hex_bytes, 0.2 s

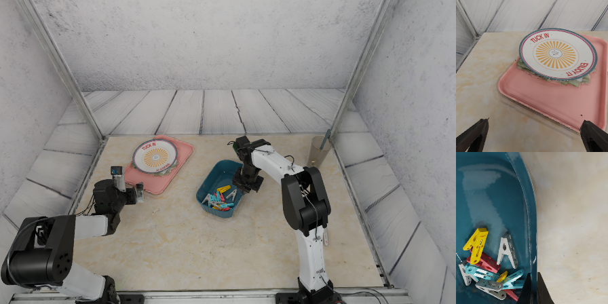R 58 803 523, -12 99 1, 89 12 -43, 4. L -387 786 540, -5 45 89, 100 2 5, 93. Camera 875, 0 74 67, 100 0 0

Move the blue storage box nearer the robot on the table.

6859697B87F07C66A3FFF800800800800800800003
